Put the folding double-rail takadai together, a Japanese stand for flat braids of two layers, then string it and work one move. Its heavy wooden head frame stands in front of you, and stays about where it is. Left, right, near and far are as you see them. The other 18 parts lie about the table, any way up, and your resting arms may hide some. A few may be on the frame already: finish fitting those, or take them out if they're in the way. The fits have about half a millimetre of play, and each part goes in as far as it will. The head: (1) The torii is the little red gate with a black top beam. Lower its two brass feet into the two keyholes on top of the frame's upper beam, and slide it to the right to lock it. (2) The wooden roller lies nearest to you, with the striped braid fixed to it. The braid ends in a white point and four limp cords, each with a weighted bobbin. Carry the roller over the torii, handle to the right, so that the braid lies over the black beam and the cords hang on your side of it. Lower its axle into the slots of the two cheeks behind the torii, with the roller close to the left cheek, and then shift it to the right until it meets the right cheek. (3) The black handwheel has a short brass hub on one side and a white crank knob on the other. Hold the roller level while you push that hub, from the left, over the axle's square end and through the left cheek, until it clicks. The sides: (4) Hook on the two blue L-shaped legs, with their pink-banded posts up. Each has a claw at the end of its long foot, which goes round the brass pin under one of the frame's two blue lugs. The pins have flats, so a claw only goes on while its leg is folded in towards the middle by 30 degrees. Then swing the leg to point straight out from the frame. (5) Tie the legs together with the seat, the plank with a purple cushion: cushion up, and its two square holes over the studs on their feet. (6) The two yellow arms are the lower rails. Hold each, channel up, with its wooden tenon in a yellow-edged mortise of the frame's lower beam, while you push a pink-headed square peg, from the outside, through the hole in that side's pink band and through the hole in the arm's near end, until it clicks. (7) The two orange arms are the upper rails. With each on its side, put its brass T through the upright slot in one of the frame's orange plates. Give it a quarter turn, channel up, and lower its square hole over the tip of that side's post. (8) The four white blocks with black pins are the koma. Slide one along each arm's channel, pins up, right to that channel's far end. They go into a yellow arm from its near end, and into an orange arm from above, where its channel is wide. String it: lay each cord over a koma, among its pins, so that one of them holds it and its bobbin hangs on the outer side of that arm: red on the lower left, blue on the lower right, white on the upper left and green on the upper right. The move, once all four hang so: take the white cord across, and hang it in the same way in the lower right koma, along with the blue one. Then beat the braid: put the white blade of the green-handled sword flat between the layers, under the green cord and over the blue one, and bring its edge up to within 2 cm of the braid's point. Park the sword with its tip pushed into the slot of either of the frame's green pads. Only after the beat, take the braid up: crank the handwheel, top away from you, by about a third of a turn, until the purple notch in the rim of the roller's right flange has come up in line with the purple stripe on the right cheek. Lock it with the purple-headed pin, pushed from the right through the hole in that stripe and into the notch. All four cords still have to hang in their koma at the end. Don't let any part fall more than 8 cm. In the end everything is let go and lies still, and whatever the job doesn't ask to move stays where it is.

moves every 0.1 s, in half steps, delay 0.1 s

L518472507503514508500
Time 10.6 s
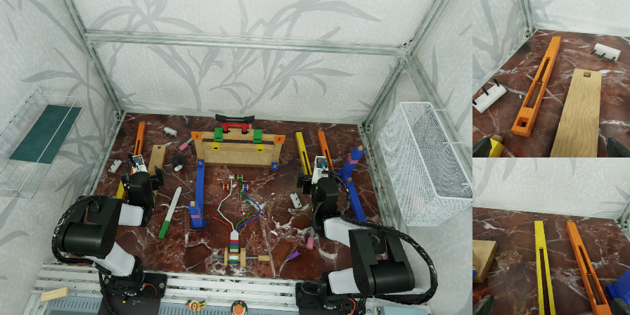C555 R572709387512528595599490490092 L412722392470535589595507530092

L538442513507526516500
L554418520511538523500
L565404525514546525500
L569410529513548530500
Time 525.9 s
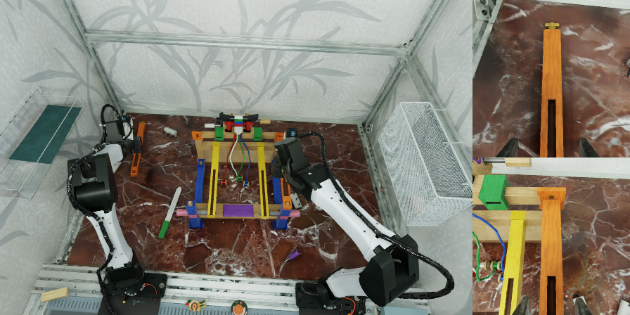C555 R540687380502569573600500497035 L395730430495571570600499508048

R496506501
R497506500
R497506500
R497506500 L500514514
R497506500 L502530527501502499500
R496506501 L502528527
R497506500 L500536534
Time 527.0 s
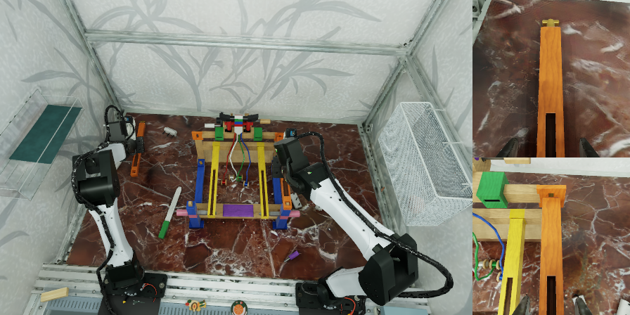C555 R540688380502569572600500497035 L395736435495571570600499507048

L500518528
L500516523
L499516521
L499516521
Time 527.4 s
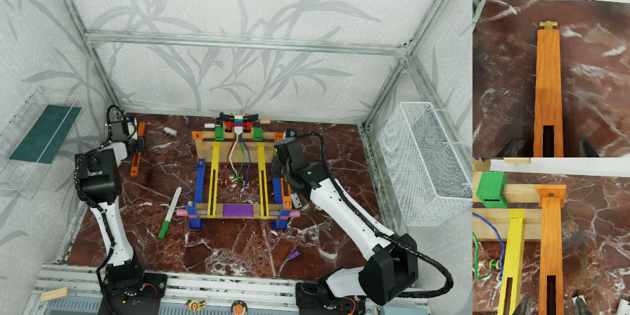C555 R540688380502569572600500497035 L395738437496571570600499507048

L499518524
L499520521
L500518517
L499514513
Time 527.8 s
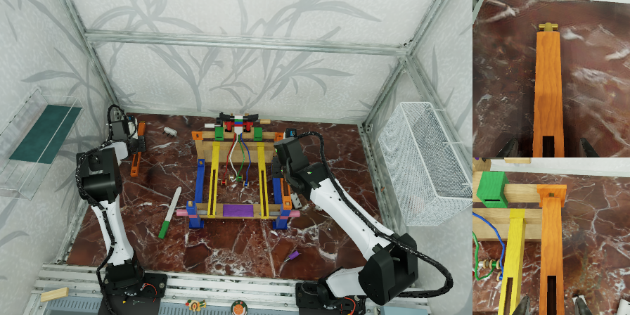C555 R540688380502569572600500498035 L395739439496571570600499507048

L500510511
L500508511
L500508511
L500508511
L499508510
L499508507
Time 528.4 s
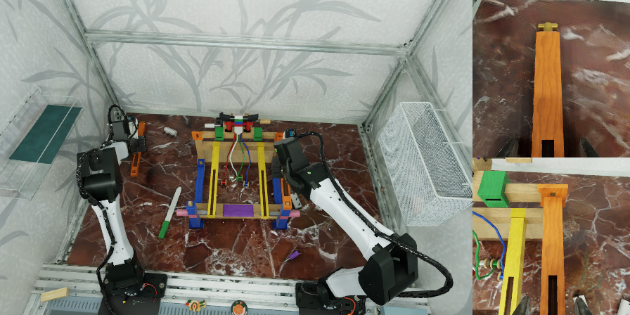C555 R540688380501570572600500498035 L395740440496571571600499507048

L499506504
L499502504
L499502504
L499502504
L499504501
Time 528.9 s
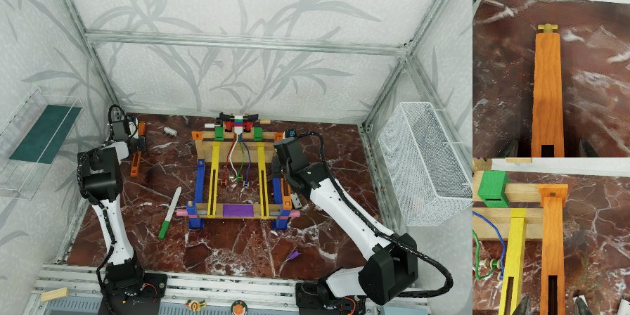C555 R540688380501570572600500498035 L395740440496570571600499507048

L499506501
L500506500
L500504500
hold
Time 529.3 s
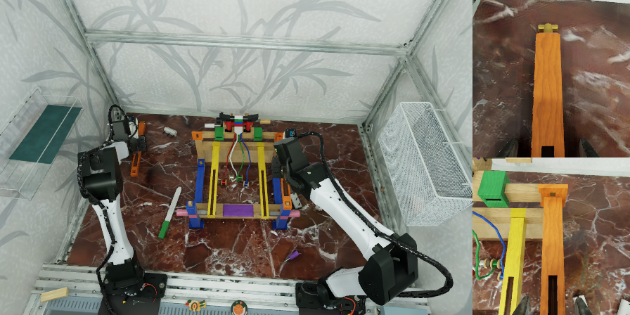C555 R540688380501570572600500498035 L395740440496571571600499507048

hold
R517476503496496504515 L500502500500500500460
R533452504489490509515 L499502501500500500460
R534448506489488509508 L499502501500500500470
R554478503483484511500 L501480499500500500477
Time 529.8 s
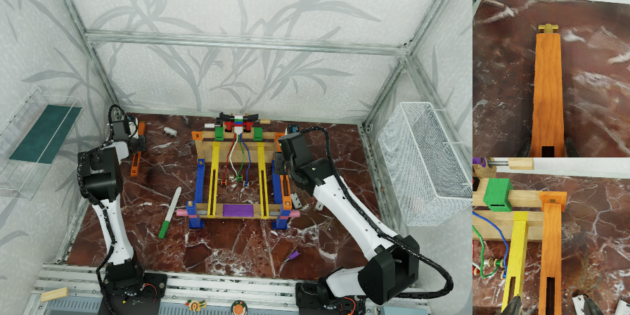C555 R544680382498570572600504500049 L395740440496570571600499507024

R564520493475476511500 L503456497499500499477
R571538491470472513500 L503438494499500499477
R568542483470472507500 L517424477500500489490
R554546474470468502500 L530410459501500479490
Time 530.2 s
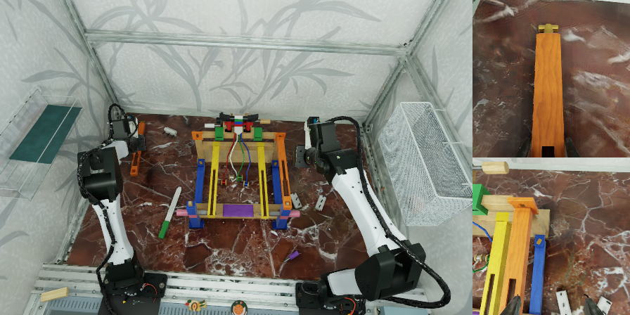C555 R558683383491577563600509504049 L395739440496572569600498508025

R548550469472466497500 L541402448503500472490
R537560460470472490500 L549404436503500466490
R528568452472478486500 L555418430500500460490
R518572448472480483500 L558432428497500458490
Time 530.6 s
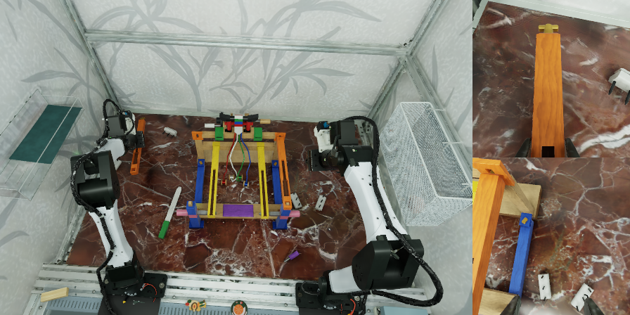C555 R565689380487585551599506515049 L401726433504571571598485509025

R508588446472486483500 L559430429497500458490
R504596448472490483500 L558426430497500458490
R498600451474494483500 L558420430497500458490
R497572466482496487500 L546436445498500467490
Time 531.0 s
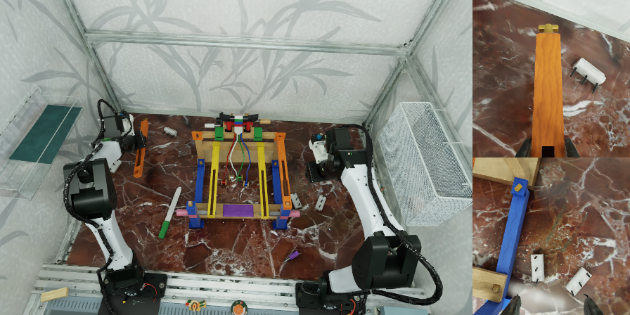C555 R564702372490592538598501521049 L408717425516569570594467511025

R497562477487498490500 L546440442498502467490
R497558486491498494500 L552444436497502463490
R493572482489498494500 L562440426496502459490
R494560483490500496500 L549446442498502467490
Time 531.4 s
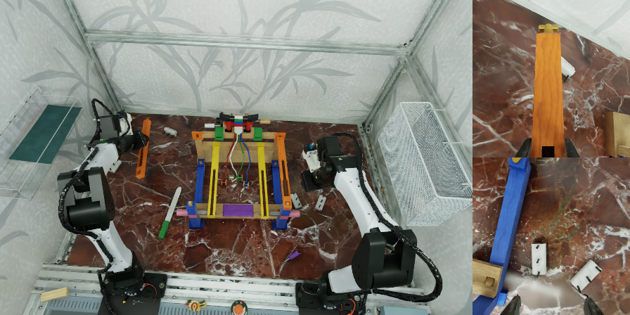C555 R563710369492594533597500524049 L414710418525567570588454513025

R493554487492500497500 L552444442500502466490
R493552490494500497500 L556450435498502465490
R491558486493502499500 L565452426497502460490
R491560483490502499500 L572448422497504458490
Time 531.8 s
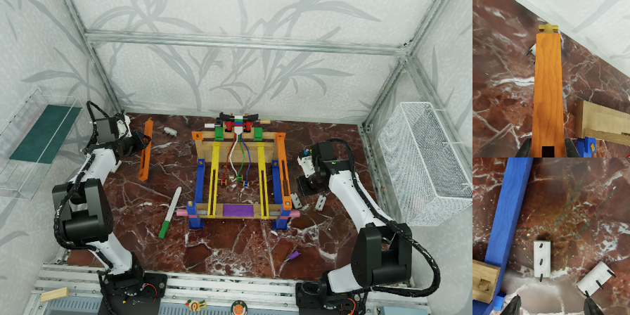C555 R561717368493595530596499527049 L420703411533562571580441515025

R493554484492504500500 L577446422500506455490
R493546487493504499500 L573454423498506456490
R496540487494504500500 L575462425500506455490
R499536487494504500500 L576460429503504455490
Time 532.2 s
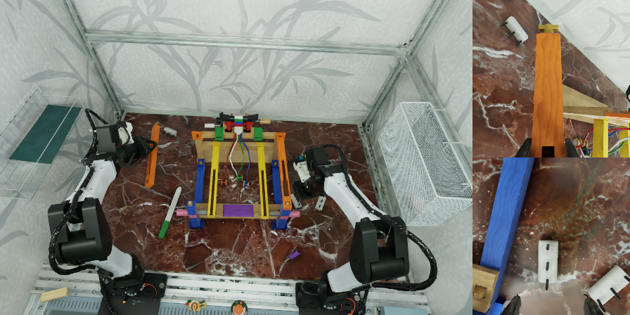C555 R558722367492596528596500528049 L429698401544556570567427516025

R501532487494504500500 L572462433504504456490
R501528487493504499500 L573460435505506455490
R501526484493504499500 L572460436507506453490
R503524483493506499500 L566466442505506458490
